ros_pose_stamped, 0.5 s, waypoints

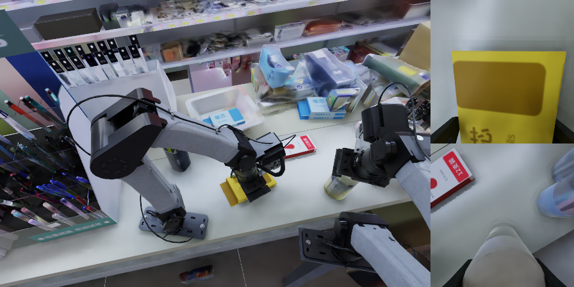R 169 -239 120, 42 -7 -91, -17 -98 0, 64. L 159 20 22, 26 -10 -96, -80 -57 -16, 91. Camera -180 19 630, 61 18 -77, 17 -98 -9
right_pose: {position: {x: 0.1693, y: -0.2389, z: 0.1200}, orientation: {x: 0.972, y: -0.086, z: 0.217, w: 0.019}}
right_gripper: {position: 0.0641}
left_pose: {position: {x: 0.1587, y: 0.0203, z: 0.0218}, orientation: {x: -0.876, y: 0.462, z: -0.138, w: 0.017}}
left_gripper: {position: 0.0913}

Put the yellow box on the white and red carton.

right_pose: {position: {x: 0.1691, y: -0.2389, z: 0.1198}, orientation: {x: 0.972, y: -0.086, z: 0.217, w: 0.019}}
right_gripper: {position: 0.0498}
left_pose: {position: {x: 0.1571, y: 0.0180, z: 0.0178}, orientation: {x: -0.875, y: 0.469, z: -0.107, w: -0.058}}
left_gripper: {position: 0.0922}
